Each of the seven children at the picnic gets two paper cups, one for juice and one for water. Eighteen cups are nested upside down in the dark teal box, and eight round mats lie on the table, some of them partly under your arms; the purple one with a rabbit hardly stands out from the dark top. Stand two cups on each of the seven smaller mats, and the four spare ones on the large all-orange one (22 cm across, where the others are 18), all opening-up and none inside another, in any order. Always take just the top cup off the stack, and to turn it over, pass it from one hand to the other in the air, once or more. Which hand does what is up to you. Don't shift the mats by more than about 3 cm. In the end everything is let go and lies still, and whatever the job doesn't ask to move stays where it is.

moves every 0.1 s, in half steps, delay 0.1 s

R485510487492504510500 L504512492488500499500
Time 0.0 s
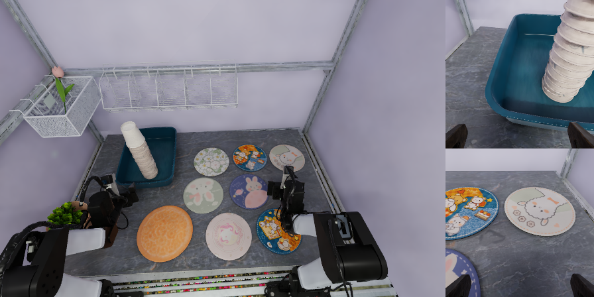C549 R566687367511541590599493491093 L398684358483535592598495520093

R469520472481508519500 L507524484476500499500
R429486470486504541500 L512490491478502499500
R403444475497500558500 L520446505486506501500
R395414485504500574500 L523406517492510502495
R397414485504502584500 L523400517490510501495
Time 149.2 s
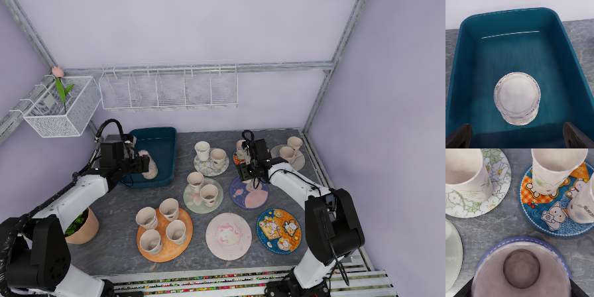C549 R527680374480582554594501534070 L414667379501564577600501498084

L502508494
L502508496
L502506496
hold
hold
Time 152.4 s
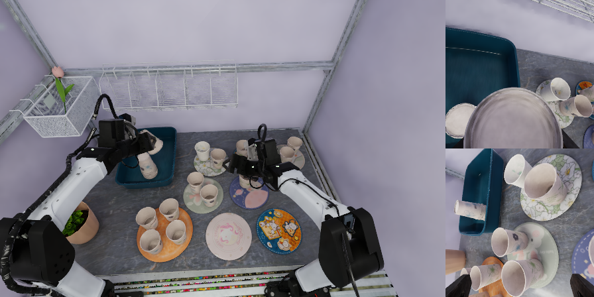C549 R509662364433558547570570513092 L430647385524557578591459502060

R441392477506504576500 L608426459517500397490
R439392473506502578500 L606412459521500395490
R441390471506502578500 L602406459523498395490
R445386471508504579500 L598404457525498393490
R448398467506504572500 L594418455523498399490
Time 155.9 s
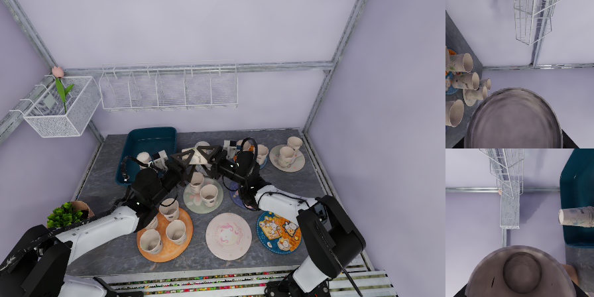C549 R479640363414498552498600502069 L476639362559498581500400498060

R502508506496498500495 L500512498
R502508506 L500512498
R504510502496498500506 L502512496496502502526
R504512496 L504512494496506502526
R502512496 L493524482496510508517
R500512494 L479534471495514514500
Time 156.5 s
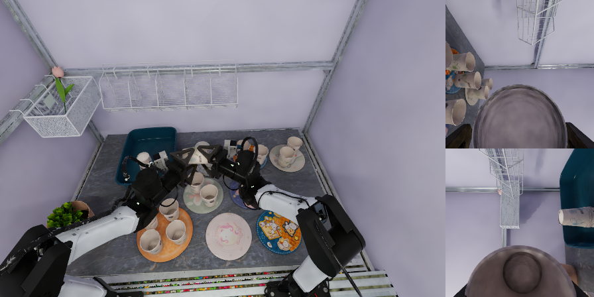C549 R479640364414498551498600501069 L477641362560500580500400500084

R515554483495494482500 L431552470494510534500
R531592474496490464500 L385558474495504550500
R568602469503490440500 L372560490497502568500
R592594465508488424500 L388548494500506578500
R602572459514486415500 L410542499502512586500
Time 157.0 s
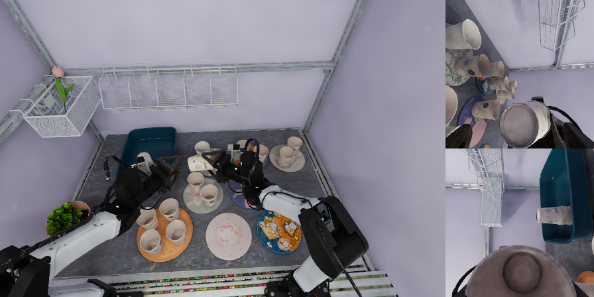C549 R485650363414513549515599501069 L459650360558518580523403505084

R603570453515482407500 L414530508503514590500
R596572457513480403500 L411522512505512592500
R598574459513482399500 L407524511505512594500
R604576461513484397500 L405530515505510596500
R610572466513488395500 L399536521503506598500
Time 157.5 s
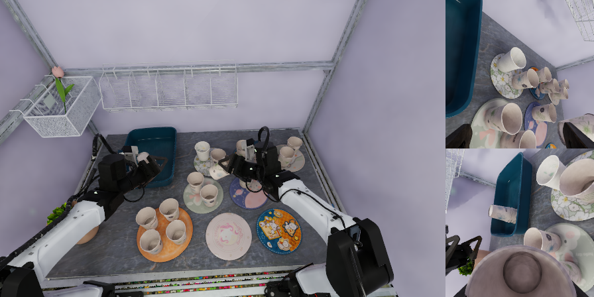C549 R504656361427547549561577517069 L442654363545544578569427502084

R612566470515488395500 L397538527503504598500
R613560476517490395500 L394532531503502598500
R599556479519490403500 L402524539505502592500
R585548482520488413500 L410518545508504586500
R581568476514490431500 L417532554505502566500
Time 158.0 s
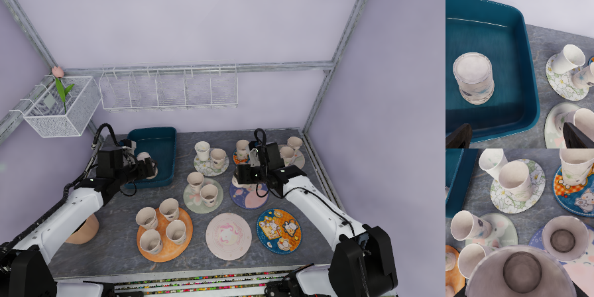C549 R522664360460574554591529529069 L426662369518562577597474498084

R580594464505494446500 L417546558501498550500
R566600461496498464500 L435540553502496532500
R546580470493500478500 L456522548505498520500
R527540487499502488500 L476490537511500513500
R514520493500500492500 L484472531516500507500
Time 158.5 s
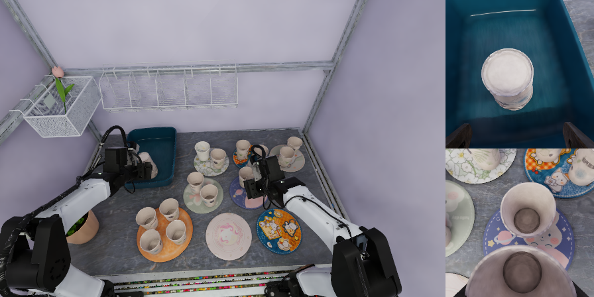C549 R532679355477581554594504534069 L416675376503570572600498497084

R512516491498502494500 L485468523514498505500
R513518487496502494500 L485472519512496505500
R513520485496502494500 L485474517512496505500
R513520485494502494500 L485476517510496505500
R511516487496502496500 L487478515510498503500
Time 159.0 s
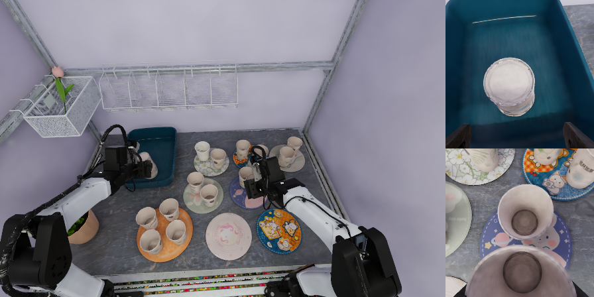C549 R533679355478581555594503534069 L415674377503568574600499497084

R507508490 L490484509506498502500
R504504492 L496492504
R502500496
R500496498
hold
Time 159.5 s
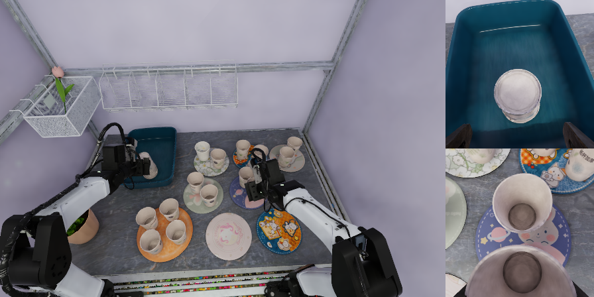C549 R534681354480581554594501533069 L414671379501565576600500499084

hold
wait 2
R498508506 L503512524502500500500
R495514514504500502500 L504522548504500500500
R493526514 L505540562
R493536516 L503554562500500500500
